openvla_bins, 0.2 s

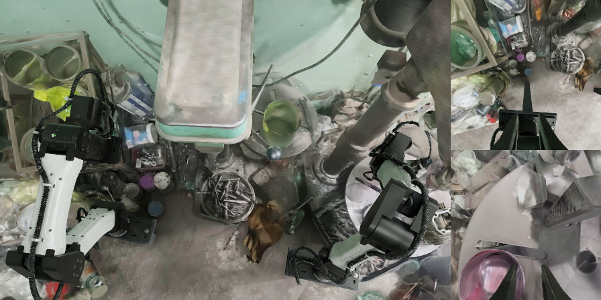R 531 83 1065, 57 22 79, 13 93 -35, 28. L -303 5 898, 3 11 99, 99 11 -4, 23. Camera 1041, 0 -34 -94

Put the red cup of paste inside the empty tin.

128 128 128 128 128 128 74 128 128 128 128 128 128 64
